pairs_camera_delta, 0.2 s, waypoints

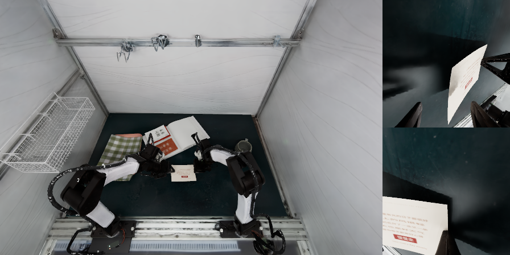R 25 261 951, -46 60 65, 88 21 43, 0. L -126 255 900, 59 45 67, 79 -48 -38, 62. Camera 915, 0 -63 -78

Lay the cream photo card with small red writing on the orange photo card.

R: position x=+5 y=+10 z=+0 rotation rx=-1.5 ry=+1.4 rz=-1.2 | L: position x=+25 y=-15 z=-2 rotation rx=+4.4 ry=+13.6 rz=-9.7 grip=+1
